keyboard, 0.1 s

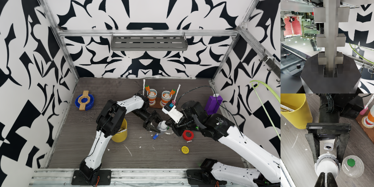R 143 643 346, -56 73 40, 61 3 80, 5. L 123 726 362, 78 7 -63, 63 0 78, 48. Camera 883, 1 77 64, 100 -1 0

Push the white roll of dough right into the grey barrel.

R> x1 L> x43
